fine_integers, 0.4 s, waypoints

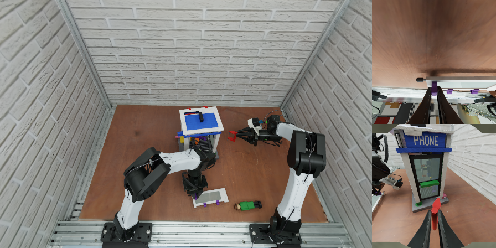R 425 -202 134, 17 97 -18, 98 -17 0, 11. L 143 20 35, -39 -6 -92, 17 -98 -1, 9. Camera -121 68 897, 62 0 -78, 1 -100 1
42484,-20163,13409,-14812,-12435,-12333,1085,14332,2015,3507,30402,2692,-6265,871

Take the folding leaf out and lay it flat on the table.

42401,-20139,13406,-14760,-12494,-12350,0,14332,2015,2507,30365,2591,-6040,94
